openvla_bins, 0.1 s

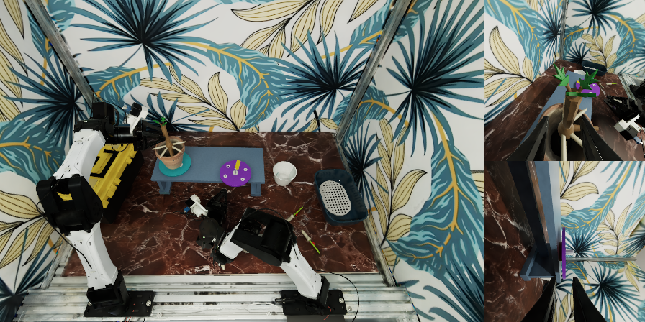R -66 120 860, 27 -75 60, 4 -62 -79, 24. L -286 -93 832, 92 -5 39, 33 66 -68, 41. Camera 882, 2 -62 -78

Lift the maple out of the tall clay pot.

128 128 128 128 128 128 67 130 128 129 128 128 128 113
